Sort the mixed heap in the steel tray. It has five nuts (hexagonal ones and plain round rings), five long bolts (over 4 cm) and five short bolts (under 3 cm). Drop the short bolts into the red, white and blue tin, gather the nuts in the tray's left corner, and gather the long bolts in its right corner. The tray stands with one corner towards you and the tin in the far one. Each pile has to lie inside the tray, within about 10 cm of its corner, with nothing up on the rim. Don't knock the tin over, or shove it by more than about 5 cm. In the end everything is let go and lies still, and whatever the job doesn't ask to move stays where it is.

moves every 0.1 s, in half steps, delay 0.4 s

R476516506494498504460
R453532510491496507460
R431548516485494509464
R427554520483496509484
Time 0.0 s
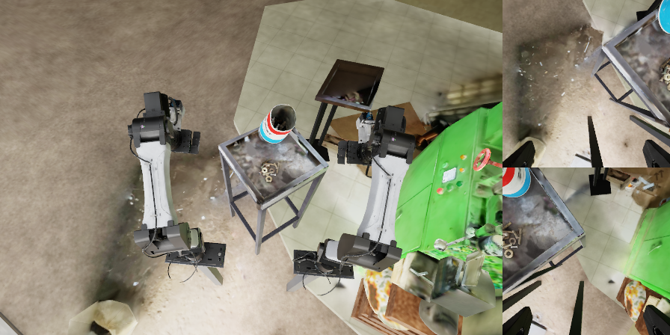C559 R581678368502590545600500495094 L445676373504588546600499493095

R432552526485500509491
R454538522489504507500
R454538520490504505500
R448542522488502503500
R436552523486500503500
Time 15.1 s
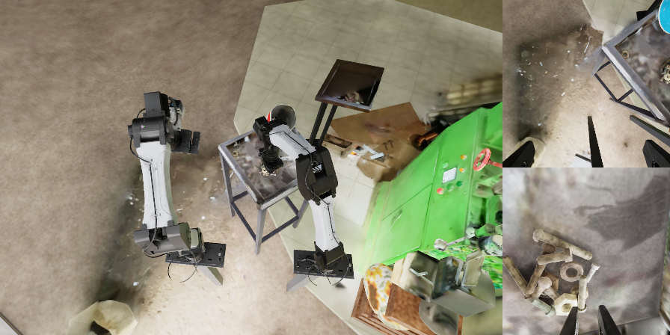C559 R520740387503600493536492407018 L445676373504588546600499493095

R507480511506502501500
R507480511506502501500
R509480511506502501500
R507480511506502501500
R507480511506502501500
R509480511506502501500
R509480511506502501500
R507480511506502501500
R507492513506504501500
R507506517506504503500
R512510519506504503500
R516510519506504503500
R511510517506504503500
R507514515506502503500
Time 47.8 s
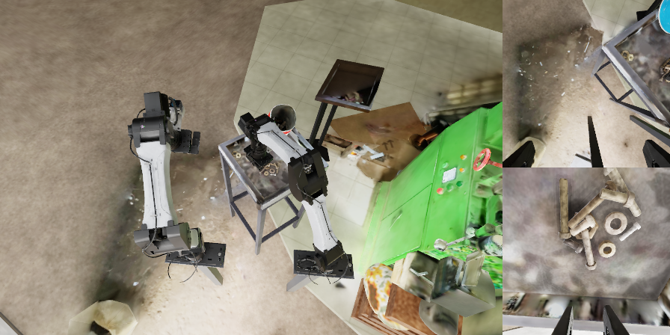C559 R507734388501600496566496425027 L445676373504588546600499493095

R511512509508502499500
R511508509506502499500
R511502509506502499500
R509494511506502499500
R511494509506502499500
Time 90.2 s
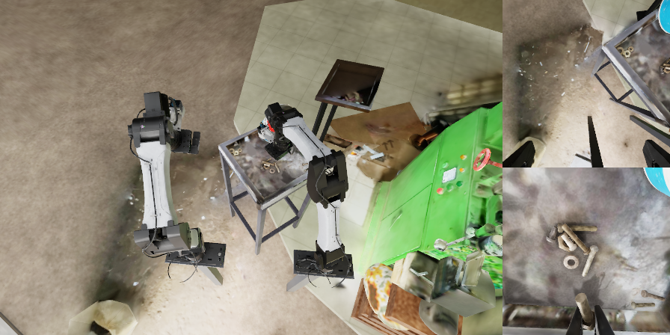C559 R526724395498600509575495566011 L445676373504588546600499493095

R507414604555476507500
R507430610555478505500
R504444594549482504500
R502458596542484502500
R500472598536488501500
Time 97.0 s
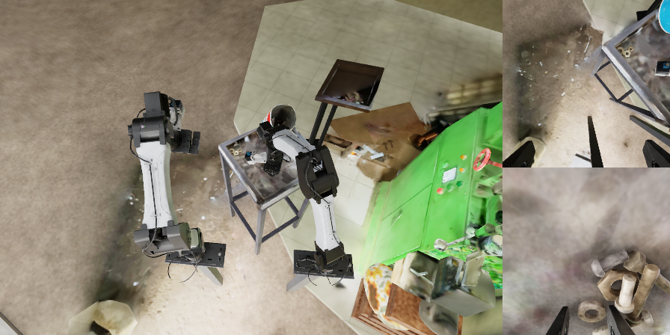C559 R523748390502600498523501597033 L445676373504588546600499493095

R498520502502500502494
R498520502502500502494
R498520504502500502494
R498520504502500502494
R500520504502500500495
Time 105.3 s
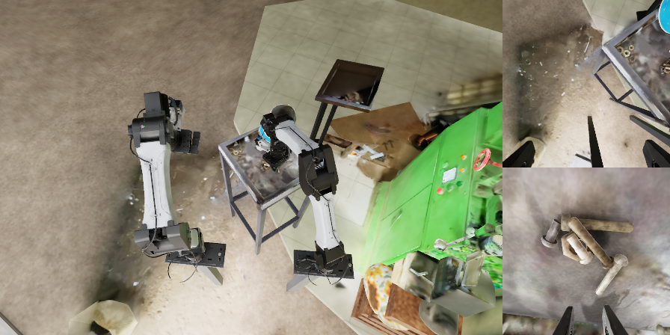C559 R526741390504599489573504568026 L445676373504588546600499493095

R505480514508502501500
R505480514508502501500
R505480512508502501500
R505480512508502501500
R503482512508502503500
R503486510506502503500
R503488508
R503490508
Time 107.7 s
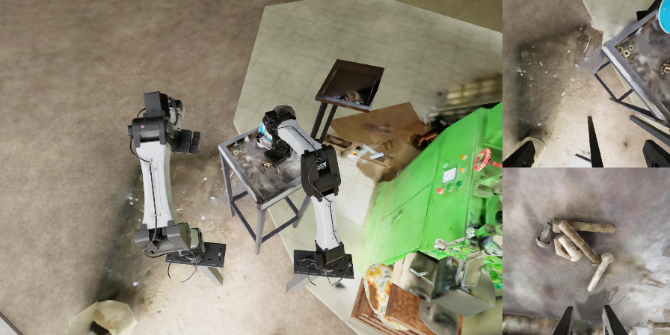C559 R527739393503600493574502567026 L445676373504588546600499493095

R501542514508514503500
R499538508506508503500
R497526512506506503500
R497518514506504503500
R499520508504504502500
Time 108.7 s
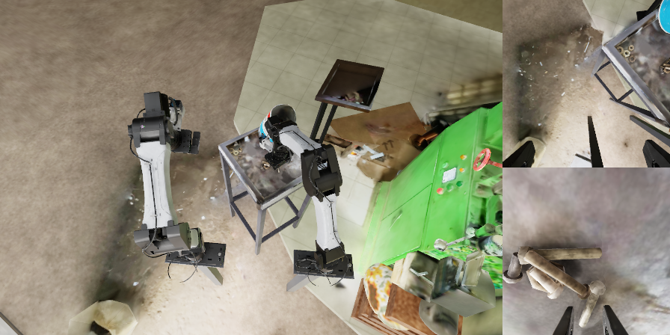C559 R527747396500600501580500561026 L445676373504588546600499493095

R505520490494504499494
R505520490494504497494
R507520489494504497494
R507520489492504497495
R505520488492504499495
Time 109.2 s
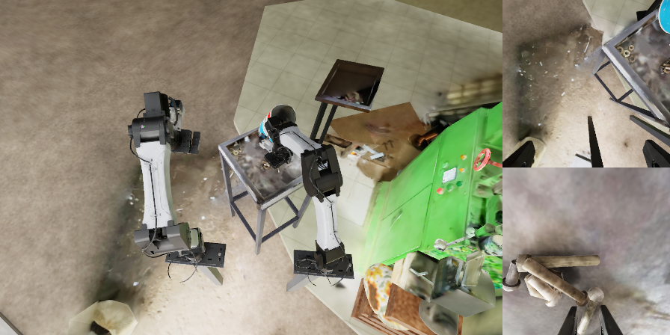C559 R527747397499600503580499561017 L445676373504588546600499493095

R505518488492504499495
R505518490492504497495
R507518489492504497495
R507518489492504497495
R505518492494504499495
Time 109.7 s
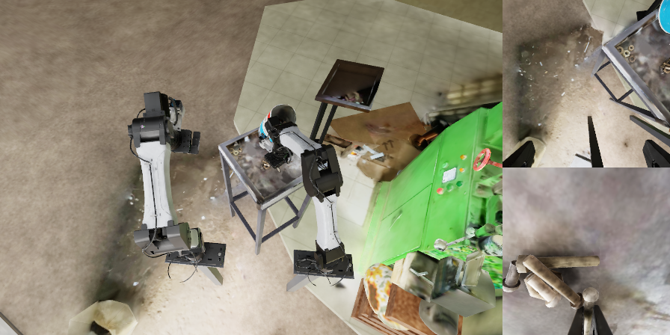C559 R527747397499600503580499561008 L445676373504588546600499493095

R505500490494504499507
R505480486494504499500
R503444470494504499500
R500410456496504498500
R495418466
R494446480
R493484489
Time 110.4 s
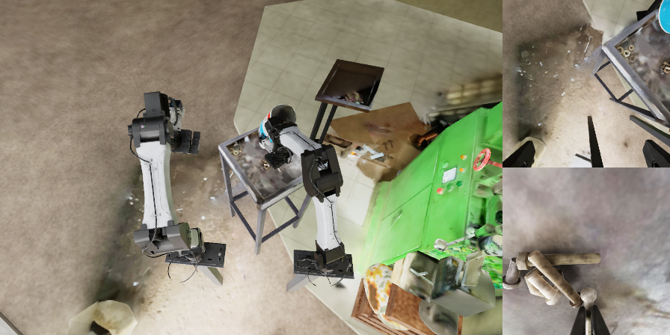C559 R527747396499600502580499560006 L445676373504588546600499493095

R493504493494502497500
R494506495494502499500
R492506497
R490506499
R492506501
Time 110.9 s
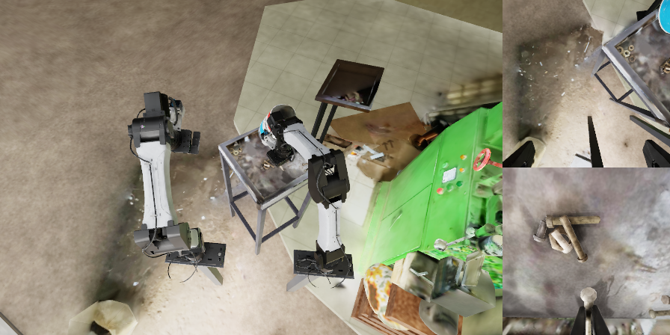C559 R528735392499600503581499559006 L445676373504588546600499493095

R490506501
R492508501
R492510499
R492510499
R492510499
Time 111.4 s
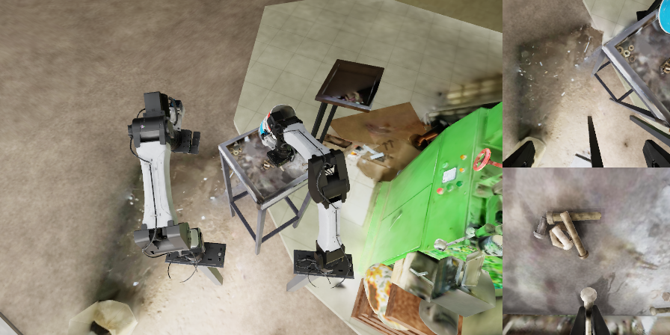C559 R528735391499600502581499559006 L445676373504588546600499493095

R510510497500494500500
R528510496502486500500
R556512495506472499500
R576506500512462501500
R588496517520458502500
R585496529524452502500
R579508537524454498500
R578520542520458496500
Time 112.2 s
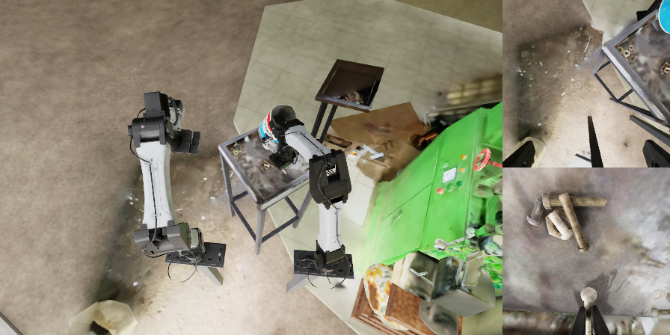C559 R533738388500600500577500564006 L445676373504588546600499493095

R561518535516468497500
R555524537512476497500
R551536538508484495500
R545544534504490498500
R538550527500494498500
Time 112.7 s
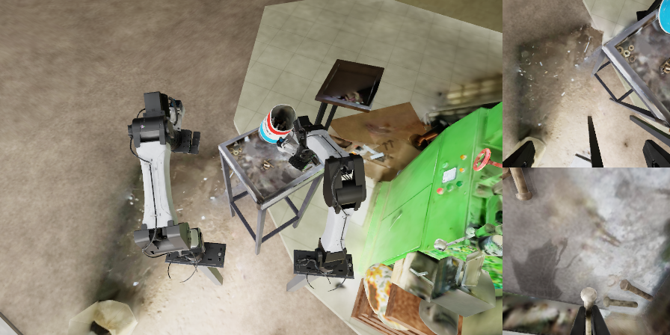C559 R551739393499600510560493579006 L445676373504588546600499493095

R524540522500494498500
R514526519502494498500
R507516515502496500514
R507512511502498500511
R507512509502498500506
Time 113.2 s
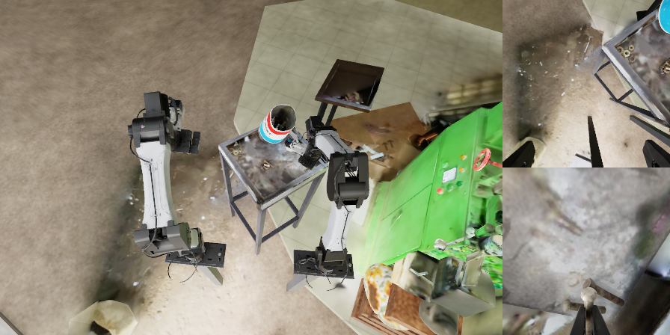C559 R559744397499599512556491582006 L445676373504588546600499493095

R507512509
R507512507
R506512505
R492494497
R475474488
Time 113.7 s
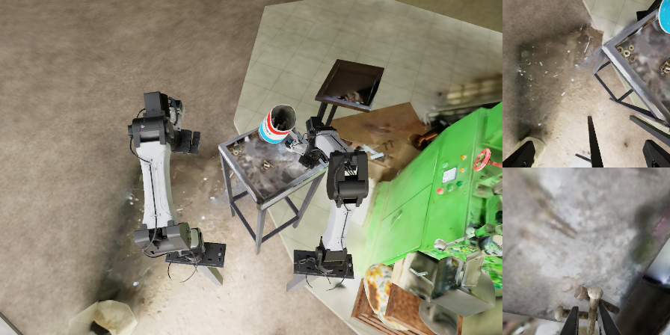C559 R559745398499599513555490583017 L445676373504588546600499493095

R446454476498500502500
R423436468
R407432470496502502506
R409440471492504503506
R430458474488506501500
R433478471482508498500
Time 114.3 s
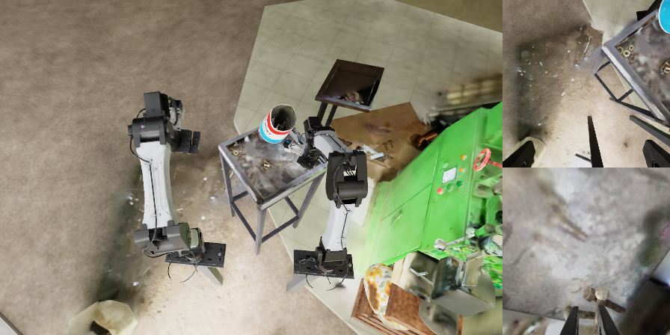C559 R555743396499599511554491584017 L445676373504588546600499493095

R429494470475508494500
R432506474473506494500
R438516477473506492500
R454518482475508492500
R461518485479506492500
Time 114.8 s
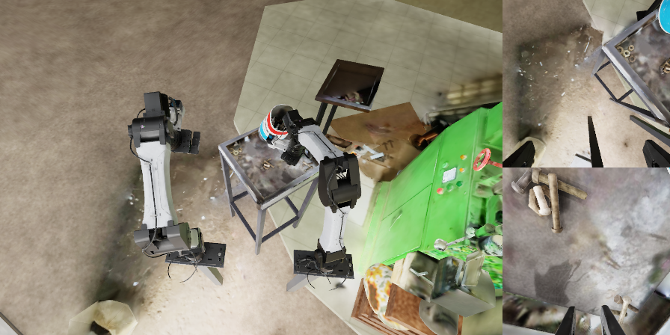C559 R536732394498600509552494585023 L445676373504588546600499493095

R469518487481506492500
R475514484483504493500
R485518485488504495500
R495522484490504497500
R501526486492504497500
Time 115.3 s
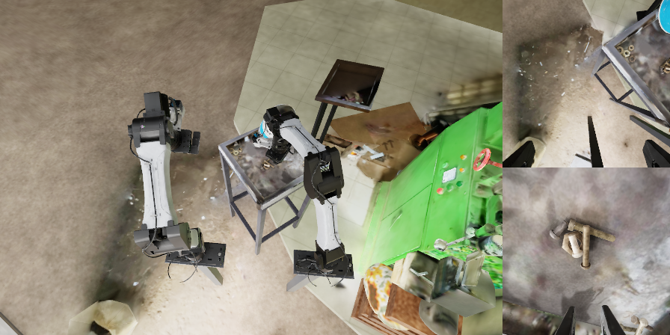C559 R525734395501600499553500585023 L445676373504588546600499493095

R501530486492502497500
R501536486492502497500
R501540486494502497500
R499536488494502499500
R499528490
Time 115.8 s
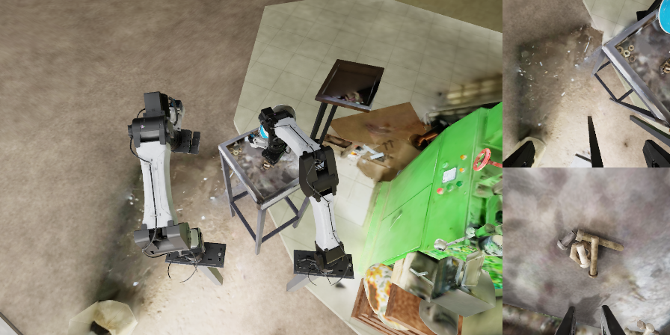C559 R523735394502600497554501584023 L445676373504588546600499493095

R498520494
R497518492
R499518490494500499500
R499518490494500499500
R499518490494500499500
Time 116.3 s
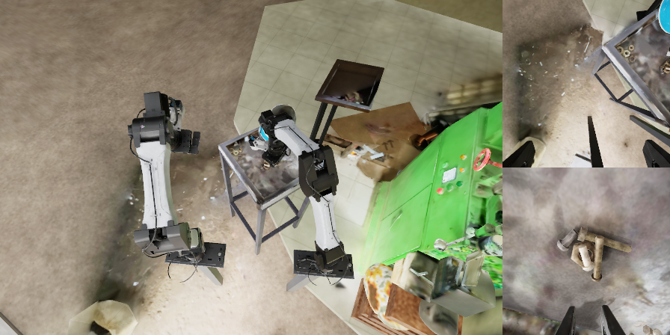C559 R523738393503600496554502584023 L445676373504588546600499493095

R499518490494500499500
R499518490494500499500
R499518490494500499500
R497514492
R498508494
R496502496
R496500496
R496500496
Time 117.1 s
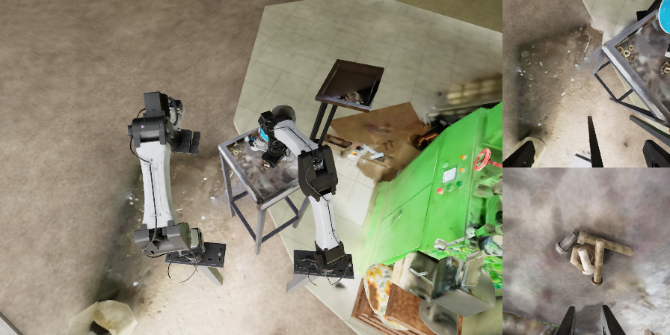C559 R523740393503600495554503584023 L445676373504588546600499493095

R496500496
R496500496
R498500496
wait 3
R499508506502502502500
R499514516506504503500
R502518522508504503500
R502520526510504505500
R500526520508502503500
R501532516508502503500
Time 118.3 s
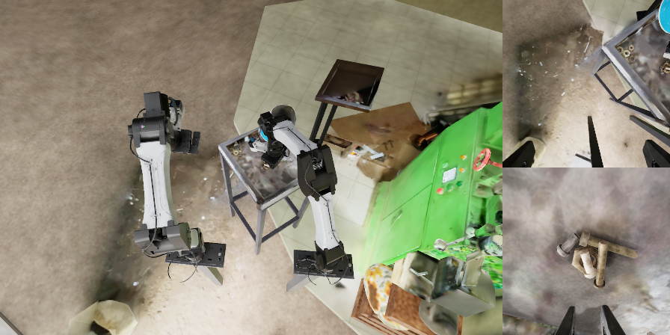C559 R523741393503600495554503584023 L445676373504588546600499493095

R503528514506502503500
R503524512506502503500
R503518512506502503500
R503522510504502504500
R503516510
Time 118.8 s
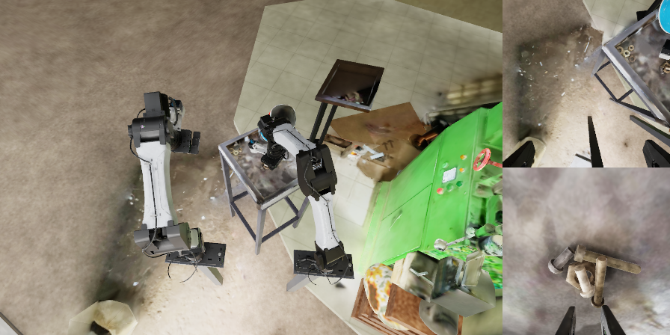C559 R523745394502600497555501584023 L445676373504588546600499493095

R503512510
R503512512504502502495
R503512512504502502495
R503512510504502502494
R503512510504502502494
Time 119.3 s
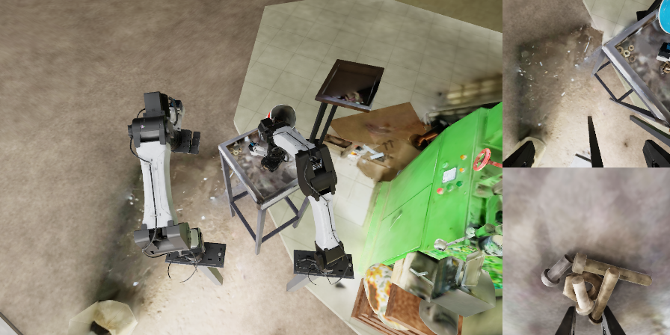C559 R523748394502600498555501584023 L445676373504588546600499493095

R503512510504502502494
R505512510504502502495
R505512510504502502495
R505512510504502500495
R505512510504502500495
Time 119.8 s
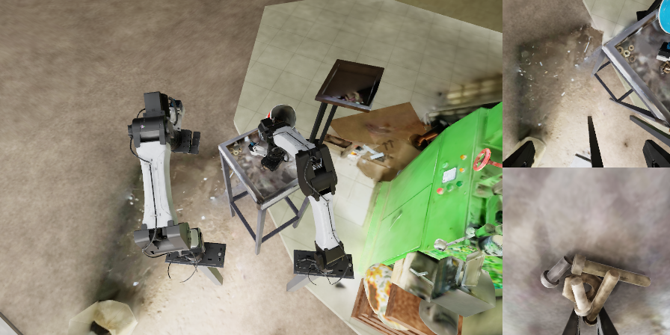C559 R523748394501600498555501584013 L445676373504588546600499493095

R505512510504502500495
R505512510504502500495
R506492505500502498507
R504474504498502498500
R503438492492502495500
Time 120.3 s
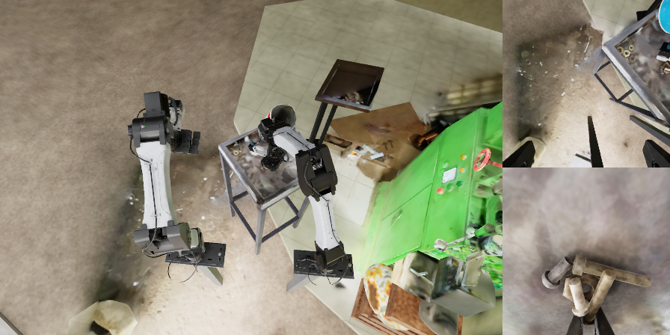C559 R523748394501600498555501584011 L445676373504588546600499493095

R498404482487502493500
R500420482489502493500
R506452477489500493500
R510486473489500493500
R509490483494500495500
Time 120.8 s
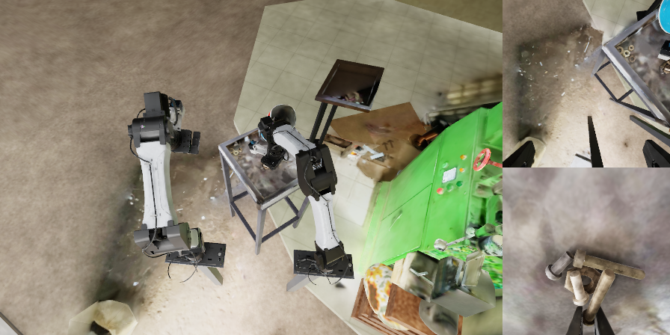C559 R522742395501600497556501583011 L445676373504588546600499493095

R506492496
R506492498
R504492500
R504492502
R504492500
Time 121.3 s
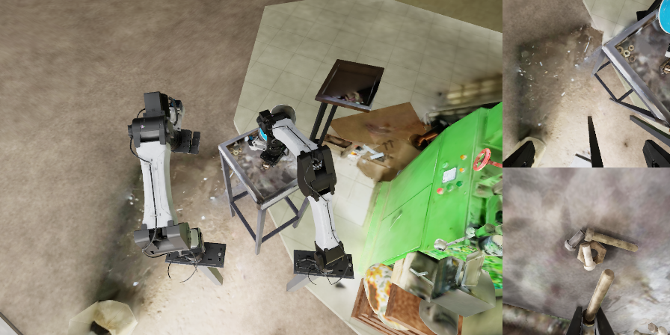C559 R522737392504600493556504583011 L445676373504588546600499493095

R504492502
R504492502
R504492502
R504492502
R504492502
R502492502
R502492502
R502492504
R530492499502496500500
R560492497504492502500
R584494497504488504500
R599480510511488507500
R596470524519486508500
R564472523519484508500
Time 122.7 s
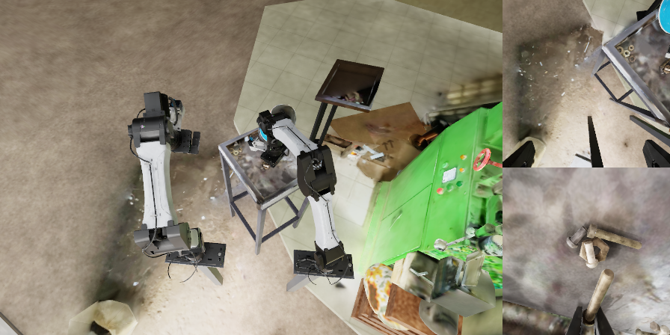C559 R524738390505599491555505583011 L445676373504588546600499493095

R560480525517482507500
R567490531516480505500
R583496531514480505500
R571490528514484503500
R567494534516484503500
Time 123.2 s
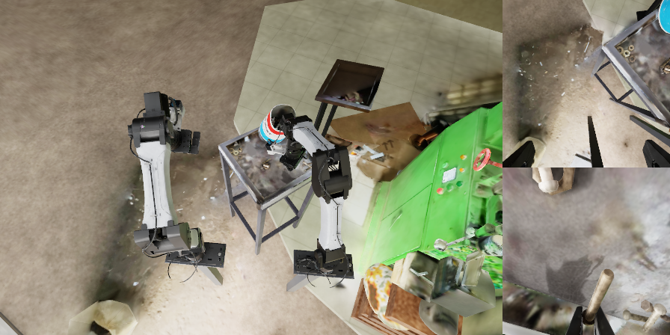C559 R541739389503599490553507585011 L445676373504588546600499493095

R563502537516482503500
R549502530514484501500
R545506528512486501500
R534514525508488501500
R526514520506488499500
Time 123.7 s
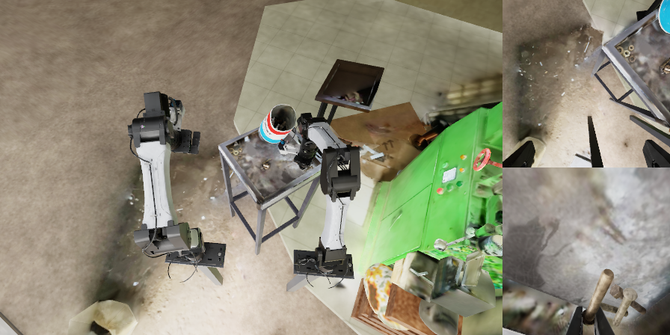C559 R555743393501600494545505589011 L445676373504588546600499493095

R523516514504492500500
R517512511504494500514
R513506507502496500511
R510506503502498500506
R510506501
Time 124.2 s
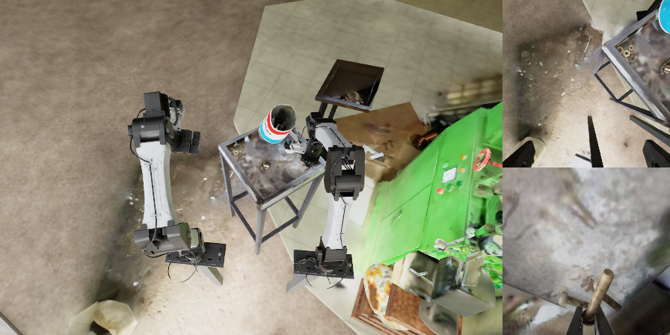C559 R560744397500600498541502591011 L445676373504588546600499493095

R510506501
R512504499
R493484487498496498500
R474462472498494498500
R451452462498492498500
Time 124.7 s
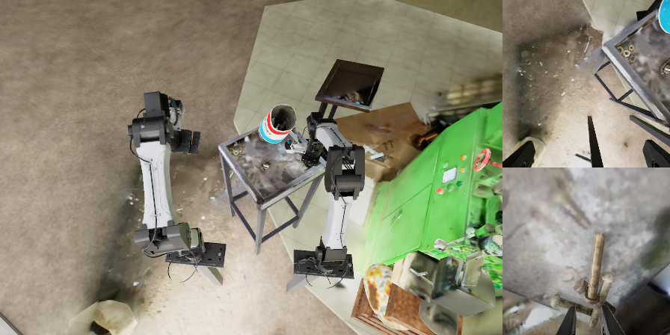C559 R561745398500600500540500592022 L445676373504588546600499493095

R432440458500490500500
R426434458502492500500
R453448472
R454460476500500500500
R444468481500500500500
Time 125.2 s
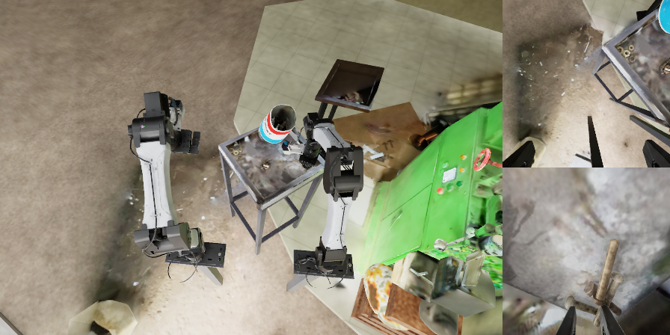C559 R556743395500600498537502593022 L445676373504588546600499493095

R426464484502498500500
R439464493
R438470503504498500500
R438480507502500500500
R427486512502500500500
